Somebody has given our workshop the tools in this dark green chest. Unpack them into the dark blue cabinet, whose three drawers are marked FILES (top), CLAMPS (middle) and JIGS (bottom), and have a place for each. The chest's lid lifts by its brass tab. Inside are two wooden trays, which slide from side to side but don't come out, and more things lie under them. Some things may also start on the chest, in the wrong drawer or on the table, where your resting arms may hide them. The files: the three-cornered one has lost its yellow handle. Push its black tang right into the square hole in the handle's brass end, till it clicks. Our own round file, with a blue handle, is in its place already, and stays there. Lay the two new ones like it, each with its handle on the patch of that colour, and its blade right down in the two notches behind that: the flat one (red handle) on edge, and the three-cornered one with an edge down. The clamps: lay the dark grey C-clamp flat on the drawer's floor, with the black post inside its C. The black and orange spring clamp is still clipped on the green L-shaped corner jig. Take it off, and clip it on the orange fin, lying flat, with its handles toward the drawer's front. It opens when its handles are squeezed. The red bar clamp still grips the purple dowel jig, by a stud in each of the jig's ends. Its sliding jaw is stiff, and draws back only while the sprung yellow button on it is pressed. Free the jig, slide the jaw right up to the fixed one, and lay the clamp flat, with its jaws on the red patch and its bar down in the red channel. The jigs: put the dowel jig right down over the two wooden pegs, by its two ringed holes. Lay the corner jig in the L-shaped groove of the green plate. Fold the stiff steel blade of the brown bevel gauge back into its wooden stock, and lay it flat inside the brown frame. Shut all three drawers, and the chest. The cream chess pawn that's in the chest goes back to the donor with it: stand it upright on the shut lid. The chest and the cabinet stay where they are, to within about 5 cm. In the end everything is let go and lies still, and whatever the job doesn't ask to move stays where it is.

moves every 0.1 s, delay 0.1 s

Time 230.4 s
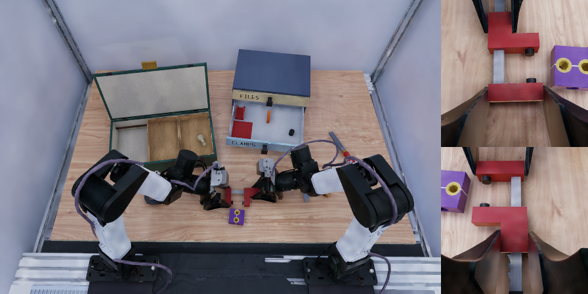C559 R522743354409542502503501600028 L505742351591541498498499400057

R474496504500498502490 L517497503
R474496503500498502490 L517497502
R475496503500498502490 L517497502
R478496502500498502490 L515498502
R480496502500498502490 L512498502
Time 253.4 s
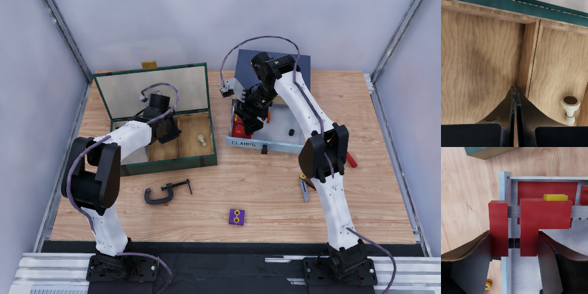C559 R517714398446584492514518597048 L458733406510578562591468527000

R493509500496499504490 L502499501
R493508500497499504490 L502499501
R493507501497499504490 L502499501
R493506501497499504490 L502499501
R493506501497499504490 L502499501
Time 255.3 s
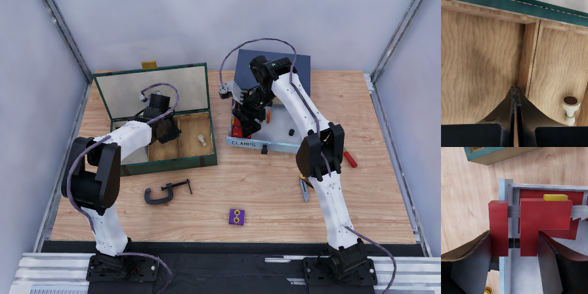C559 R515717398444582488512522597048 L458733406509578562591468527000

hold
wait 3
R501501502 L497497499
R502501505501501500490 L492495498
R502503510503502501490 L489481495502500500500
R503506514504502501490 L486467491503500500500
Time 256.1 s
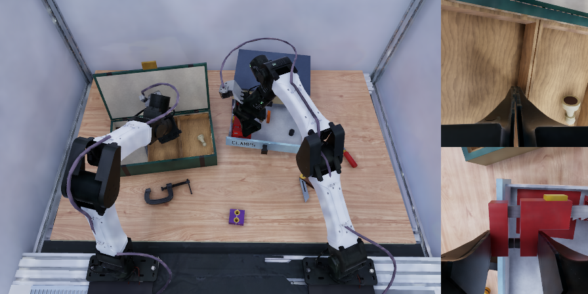C559 R515717399443582489512521597048 L458733406510578562591468527000

R502506513504502501490 L485463490504499501500
R501504512504501500490 L470463488504498499500
R500506510504501498490 L456472486502497497500
R500508509503501496490 L442489482498495498500
R501512508506501495490 L430505479495494500500
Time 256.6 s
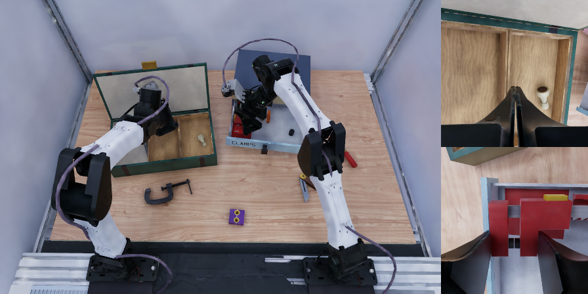C559 R516719402442581493513518597048 L456719407518569570588457520000

R501516506508501495490 L432511476494495500500
R500518504509501495490 L436510476495497499500
R500502506511501496490 L451507478495498500500
R500497506511502496490 L454510481496498499500
R501499506510502496490 L458514482496499498500
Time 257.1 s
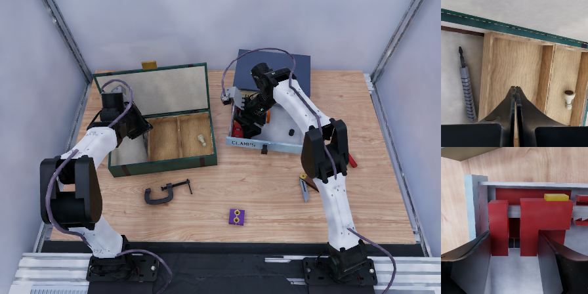C559 R517727403444583496513514598048 L437720406520567571583450524000

R500500505510502496490 L457518482495499497500
R501500505509502496490 L461525485493498498500
R501500504508503496490 L473531487492499499500
R501500504507503497490 L483535487491500499500
R501500503506503497490 L485532485491499500500
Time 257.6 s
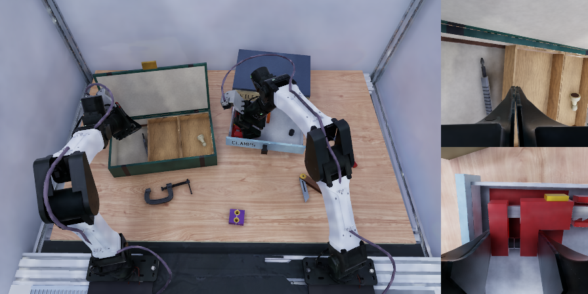C559 R517729403445583502513506599048 L428722407526563574580443521000

R501499503505503496490 L484527485491498500500
R501500503504503496490 L481525485491497501500
R501501503504503496490 L480526485491496501500
R501501503504502496490 L480526485490496501500
R501502503504502496490 L480525484491496501500
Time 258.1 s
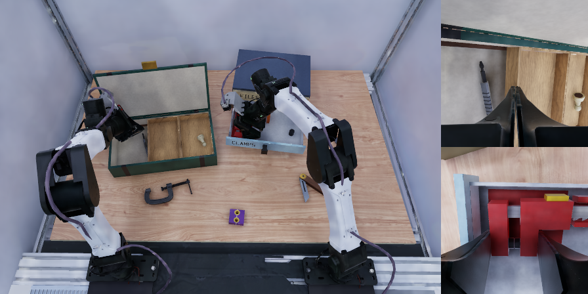C559 R517730403444583505513503599048 L429726408530562573578440518000

R501503503504502496490 L481525484490496501500
R501503503503502496490 L481522483491495502500
R501503503503502496490 L482521482490495502500
R501503503503502496490 L482519481490495503500
R501503503503502496490 L482519481490495503500
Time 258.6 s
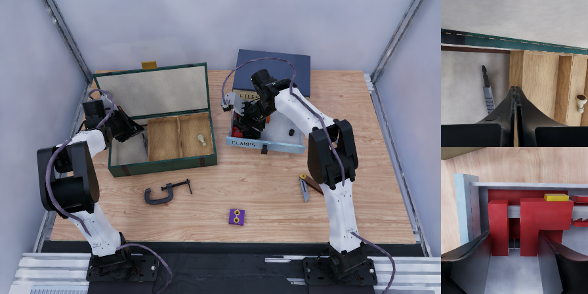C559 R517730403444583506513502599048 L428728409532561573578439517000

R501503503502502496490 L482519481489495503500
R501503503502502496490 L482519481489495503500
R501502503502502497490 L484519481490495502500
R502502502 L489518482490496502500
R502502502 L495514485491498501500
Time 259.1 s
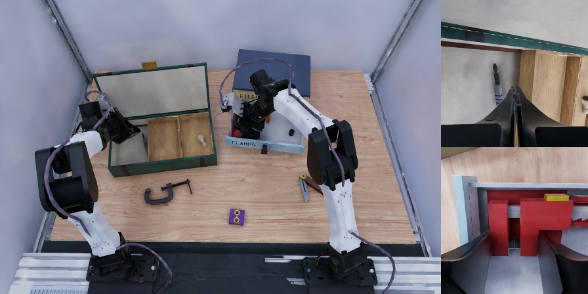C559 R517730403447584508514499599048 L424730407529563572578441521000

R502502502 L499507491494499501500
R501502501 L500503495497500500500
R500502501
R500502501 L501497501
R500502501 L501497502
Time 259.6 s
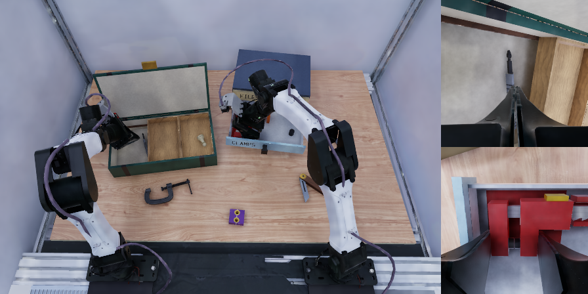C559 R517730403447584509515499599048 L424733404527568568578443526000

L500496502
L500496503
L500496502
R499502500 L500496502
L500496502
R500502499 L500497502
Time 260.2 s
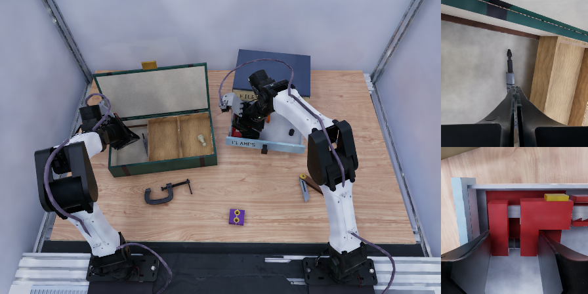C559 R516730403447584509515499599048 L424733404527568568578443526000

R500502500 L500496502
R500502500499500500514 L500496502
R500502499499500500505 L500497502
L501497502
R500502495 L501497502
R499500495497499500500 L501497502
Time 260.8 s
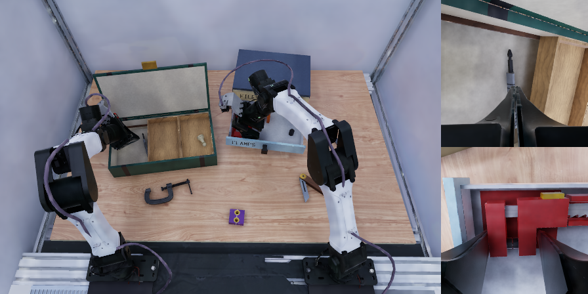C559 R517730405448585511516496599053 L424733404527568568578443526000

R499500496 L501497502
R499500496 L501497502
R500496496 L504500503500500502500
R499491496 L507502504500500503500
R499478496 L513507506499500506500
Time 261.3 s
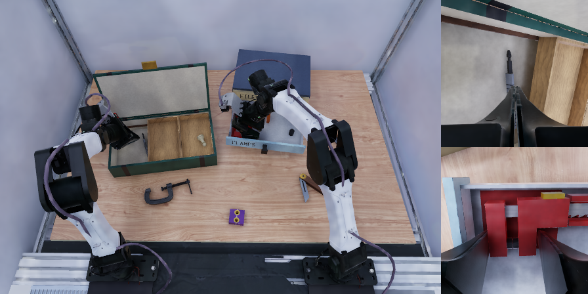C559 R517730404448585510516497599053 L424733404527568568578443526000

R499465497 L516511508498500508500
R498460498 L517515508498499509500
R499463498 L512518507497498508500
R500477494 L505521506497496507500
R500486494 L502524504496496506500
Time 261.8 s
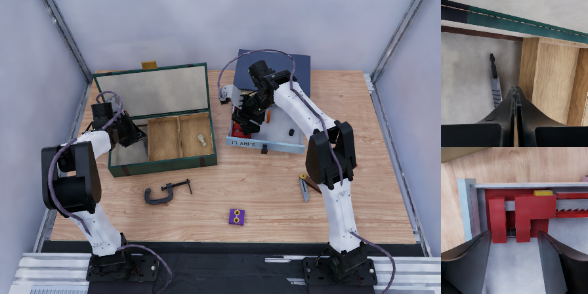C559 R517721405448585510515498599053 L430734406525569568582448523000

R499492495 L501522503496497505500
R499492498 L502520502496497504500
R498483500 L502518501496498503500
R497475500 L502516501497498503500
R486471492502505501500 L499514499496496505500
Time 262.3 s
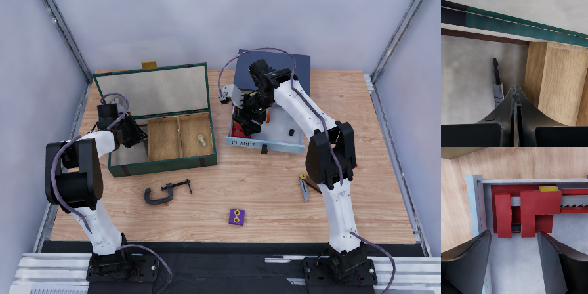C559 R517720404449586508515500599053 L430737407521570568584451524000

R476474482501511498500 L495513498496494506500
R477481478499512497500 L494512498495494506500
R471477475501516496500 L490512495493491508500
R472471477504520496500 L487511493491489510500
R478470482505521497500 L488510492491488510500
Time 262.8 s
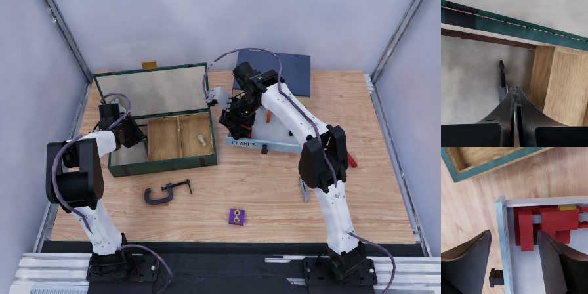C559 R508718397454588508522503597053 L428738407515572568585455529000

R476468484506523497494 L487509490489486510500
R473470483507524497494 L486508489488484510500
R476472486506523497500 L487507489488485509500
R472471485507524499500 L487506488487484509500
R471472485508526499500 L487508485486483509500
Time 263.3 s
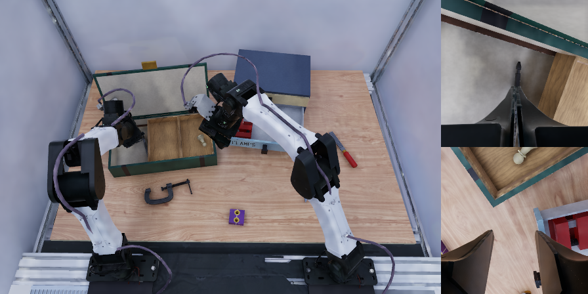C559 R496715387464592517541500591047 L425739407500578563583465543000

R476481486506524499500 L488510484486484508500
R476491484506525499500 L488512482485484508500
R474500483505525500500 L487514480483483507500
R476506486505525500500 L488516480483483506500
R473512486507525503500 L488518479483484506500
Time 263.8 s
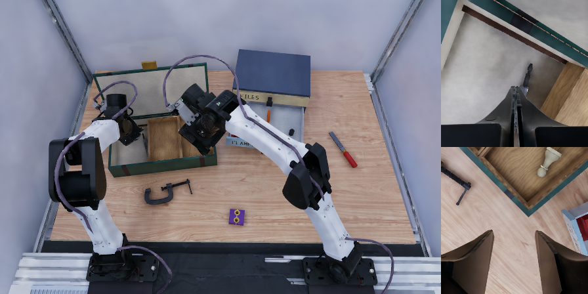C559 R485711377470591528560495580047 L421736406487583555577474559000

R471516488509525505500 L489520476482484505500
R473516491510524506500 L490519477483486505500
R470511492512523509495 L492517479484487505500
R467509494514524512495 L493516480486489505500
R469509496514523512500 L493515480487490505500
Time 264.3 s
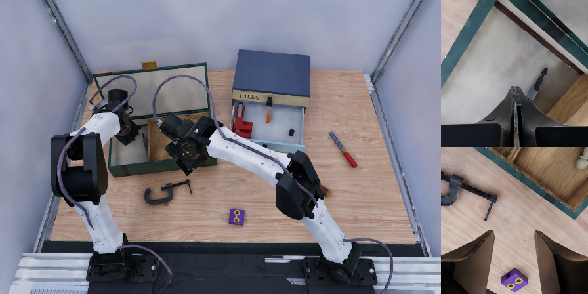C559 R475721367477590536575493565045 L419737404479588543567481571000

R468509495514523512500 L494515481488492505500
R466508495515523513500 L495515482488493505500
R469511496514523512500 L495514484489495505500
R473518495513522510500 L497511485488494505500
R476517496512521509500 L499507485487493504500
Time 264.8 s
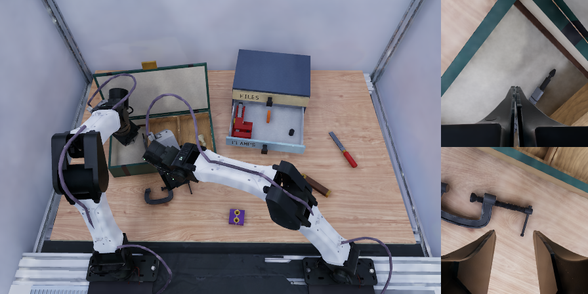C559 R464727360477584549587495549043 L418738402476590537562485577000

R480513499511519508500 L500505486487492503500
R485506503510517507500 L501507484487493503500
R488501507510513507500 L501508477485493503517
R489494511510511508500 L502508474484492503517
R490491512510509508500 L502507473485492502515
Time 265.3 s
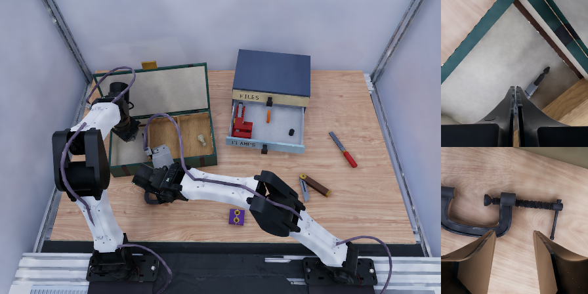C559 R459737355483581556593495536043 L419735402476592531557487581008

R491492511509508506500 L501506474486492502500
R493495508508507505500 L500507474486493503500
R495498508507506504500 L500507475487494503510
R495497508507505504500 L500506476488495502510
R496496509507504504500 L500508477488495502507
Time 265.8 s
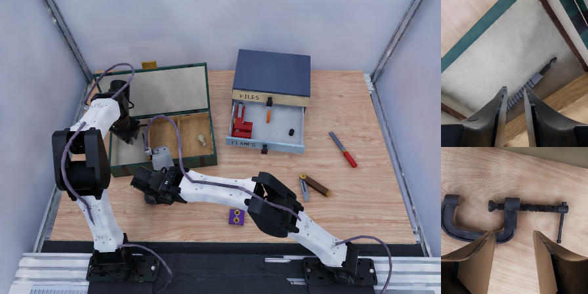C559 R457737355483579558595497532043 L420733399477594524551491586022

R497496509507504503500 L500508479489497503500
R499497508506504502500 L499507483491498503500
R500496508506504502500 L499508485492498503500
R500496508506504502500 L499508485492499503500
R500496508506504502500 L499508486492499503500
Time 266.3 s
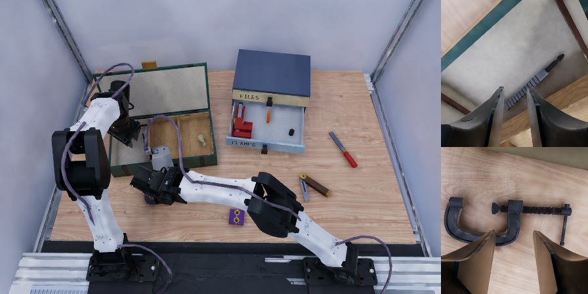C559 R456737355481579559595499532043 L420733397477595520549493587025

R500496507506504501500 L499508487493499503500
R500496506505504501500 L499507491494499504500
R500496505504503501500 L498505494496500503500
R499497503503501501500 L498503497498500502500
R500499502 L497500500
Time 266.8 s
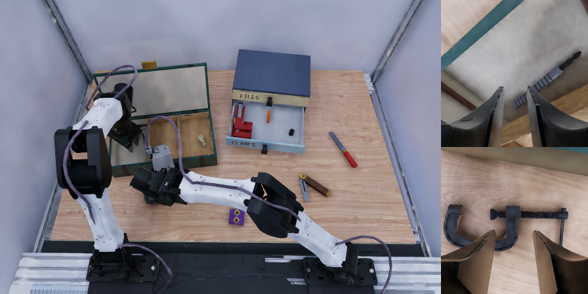C559 R456737357483576563596498529043 L420735393475596513548501588025

R500499500 L498499501
R500498499 L498499501
R499497499
R499497499
R499497499
R500497500
R500497499
R500497500
R500497500
R497498501499500500494 L502499502503504499500
R495500502499501500494 L503499503505507498500
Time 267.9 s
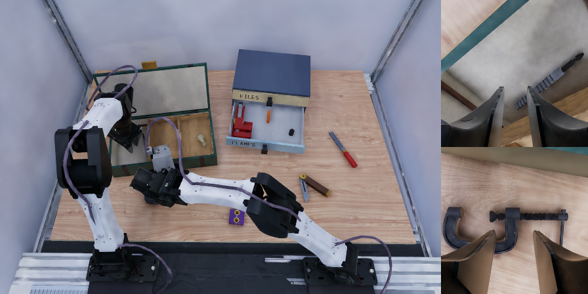C559 R456737357483575564596498528042 L420735393474596513548501588025

R495500502499501501495 L505499504508514496495
R496502502 L507497503511518494495
R500508500 L509493505514522493493
R501508500 L509491509516524492500
R501508500 L510491512517525492494
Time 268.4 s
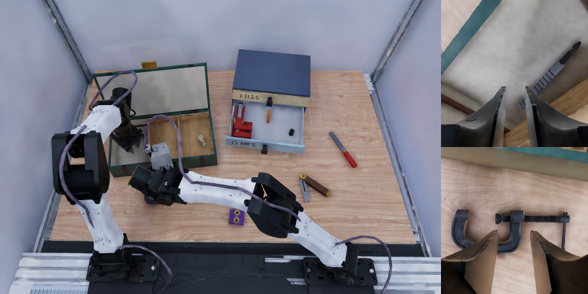C559 R455735358481574564596500528037 L421736393480595524561493579020

R501508500 L511493512517525492500
R501509500 L511493511516526491494
R501509500 L512492511517526491500
R500508499 L512491513518527491495
R499505499 L513491512518527491500
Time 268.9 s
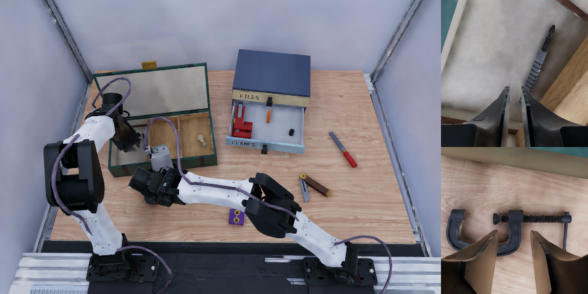C559 R455738358483575564596498528037 L423735395496591541578478558012

R499505499 L514490512519528491500
R499506500 L514489511519528491500
R499507500 L514488510518526492500
R499510500 L514487509518525492500
R499511500 L514487508516522493500
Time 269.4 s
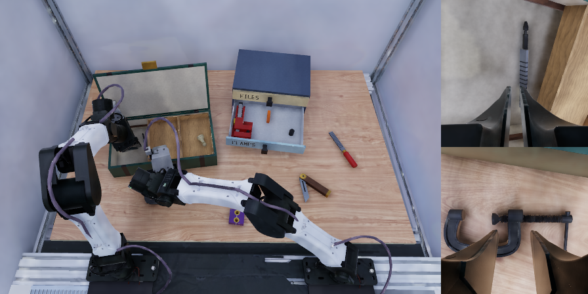C559 R455739358483575564596498528037 L425735397516584552588464531009

R499512499 L513488506515520493500
R500513499 L511488505512516494491
R500514499 L510490504511513495491
R500514499 L509492502508509495500
R500513499 L508493501506507496500
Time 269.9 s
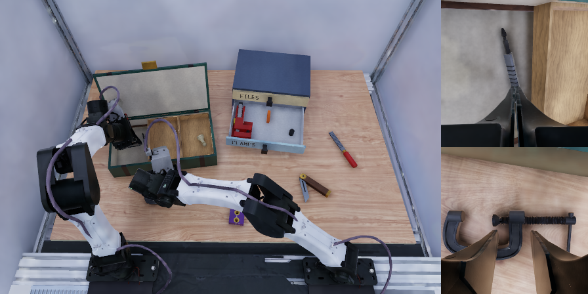C559 R455740358483575564596498528037 L427734399528577557590458512000

R501511499 L509497501505505495500
R501510499 L510500501505504495500
R501509499 L513506502504503495500
R500507499 L515509502503503494500
R500507499 L514508503503502495500
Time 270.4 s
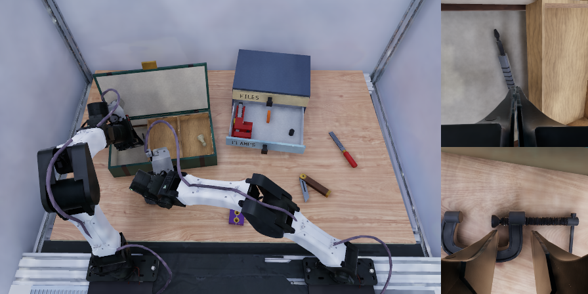C559 R455742358483575564596498528037 L428734399531575559590456508000

R501507499 L514511503502502495500
R501506499 L515513501501502495500
R500504499 L516513501500502496500
L515513500499502496500
R498499499 L515512500500502497500
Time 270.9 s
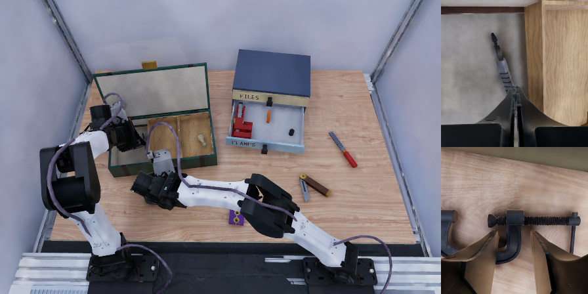C559 R455744358483575564596498528037 L430737400532573560589455507000

L512512500500501497500
L511512499499501497500
L510512499
L510511499
L510510499
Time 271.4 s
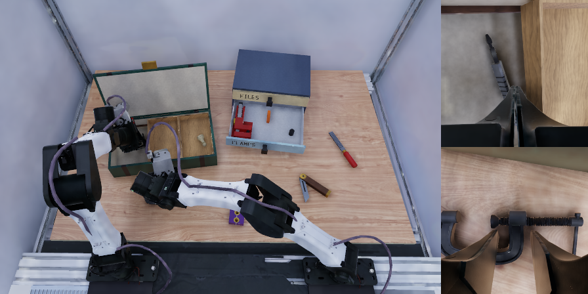C559 R455744358483575564596499528037 L432739400533572560589455506000

L509509499
L508508498
L507508498
L507508498
L507508497
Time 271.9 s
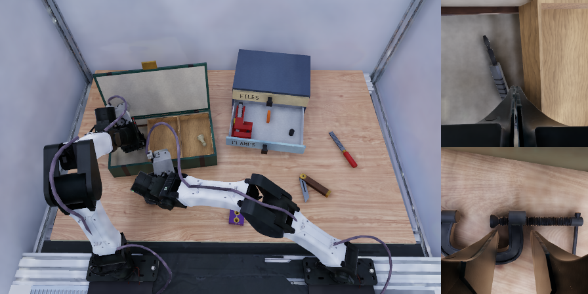C559 R455744358483575563596499528037 L432739400533572561589454505000

L507507497
L505504498
L503500500
hold
hold
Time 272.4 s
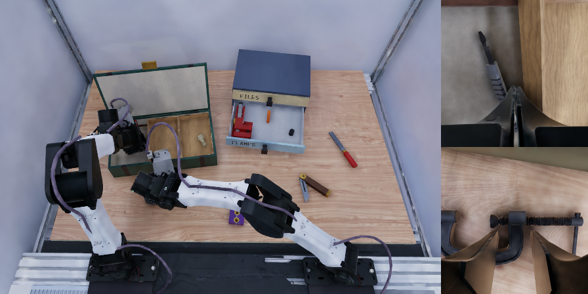C559 R455744358483575563596499528037 L434741400534573560588453506000

hold
hold
R500499500500500500470
R500499500500500499470
R500499500500500499481
